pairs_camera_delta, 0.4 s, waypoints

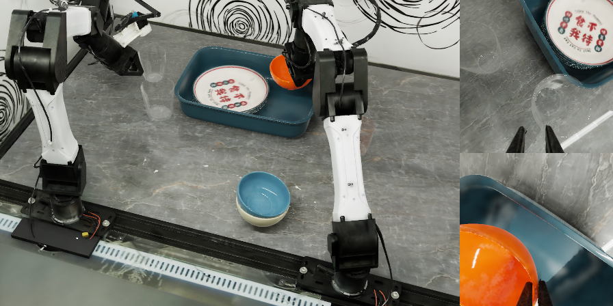R 168 -177 1574, -3 54 84, 23 83 -52, 5. L -228 -202 1569, 49 33 81, 69 42 -59, 20. Camera 1089, 0 -71 -70

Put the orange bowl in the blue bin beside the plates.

R: position x=+3 y=-2 z=+8 rotation rx=+0.1 ry=+0.1 rz=+0.7 grip=-5 | L: position x=+0 y=+0 z=+0 rotation rx=-0.1 ry=+0.0 rz=-0.1 grip=+1
